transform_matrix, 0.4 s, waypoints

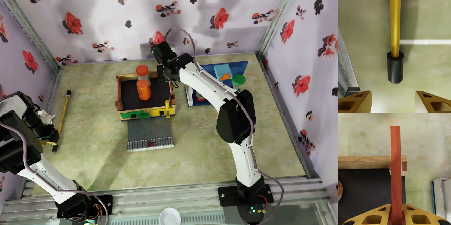R 484 -45 179, 63 4 -77, 6 -100 0, 7. L 251 474 58, -19 0 -98, -1 -100 0, 37. Camera -117 -19 841, 52 -2 -85, -7 -100 -2
right matrix: 0.773 0.063 0.631 0.484 0.051 -0.998 0.038 -0.045 0.633 0.002 -0.774 0.179; gripper: 0.007
left matrix: 0.982 -0.009 -0.187 0.251 -0.009 -1.000 -0.002 0.474 -0.187 0.004 -0.982 0.058; gripper: 0.037

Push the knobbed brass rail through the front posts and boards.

right matrix: 0.773 0.064 0.631 0.478 0.054 -0.998 0.034 -0.049 0.632 0.008 -0.775 0.176; gripper: 0.000
left matrix: 0.983 -0.009 -0.185 0.251 -0.009 -1.000 -0.001 0.474 -0.185 0.002 -0.983 0.058; gripper: 0.038
